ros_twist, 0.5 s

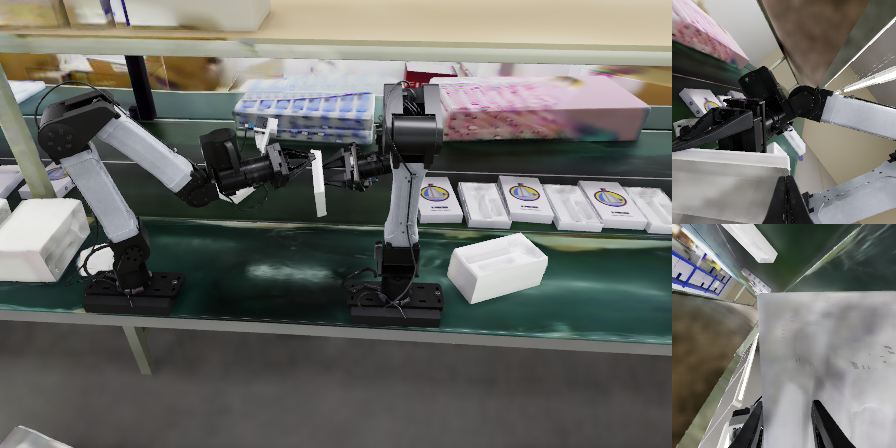R 238 -112 163, 3 97 -26, -78 -14 -61, 35. L 175 -88 238, 40 -91 8, -60 -20 78, 3. Camera -703 -198 710, 80 5 -59, 6 -100 0

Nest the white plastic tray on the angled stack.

right_twist: {linear: {x: 0.001, y: 0.000, z: 0.000}, angular: {x: 0.00, y: 0.00, z: -0.01}}
right_gripper: {position: 0.028}
left_twist: {linear: {x: 0.000, y: 0.000, z: 0.000}, angular: {x: 0.00, y: 0.00, z: 0.00}}
left_gripper: {position: 0.000}
